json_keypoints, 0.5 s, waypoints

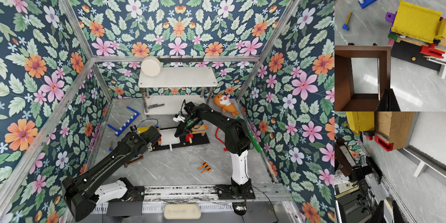R 296 14 149, -38 72 -58, 21 -55 -81, 12. L 193 226 201, 40 21 -89, 41 -91 -3, 4. Camera -125 84 908, 63 -1 -78, -2 -100 0
{"right": {"points": [341.7, -72.0, 218.7, 292.3, 22.9, 161.9, 299.0, 5.2, 135.7]}, "left": {"points": [144.2, 200.0, 307.3, 197.8, 214.8, 200.2, 187.9, 236.6, 201.0]}}

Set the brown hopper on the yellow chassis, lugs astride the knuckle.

{"right": {"points": [323.0, -100.1, 183.0, 271.2, -3.2, 132.2, 270.1, -22.6, 106.5]}, "left": {"points": [129.8, 162.9, 295.7, 182.7, 143.7, 189.3, 180.2, 163.4, 186.3]}}
